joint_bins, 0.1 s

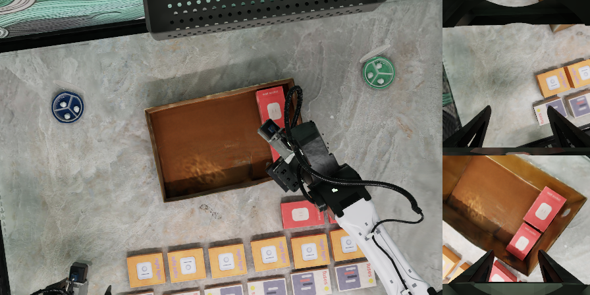R joints 23 114 96 -49 -9 -13, 424 -98 120, 30 29 -91, 62 -78 -5, 70. L joints 27 55 42 -57 19 41, 205 344 117, 44 -15 -89, -31 -95 1, 90. Camera 406 35 1273, 4 -1 -100, -14 -99 0

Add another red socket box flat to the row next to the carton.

129 135 137 131 135 141 192 128 128 128 128 128 128 249
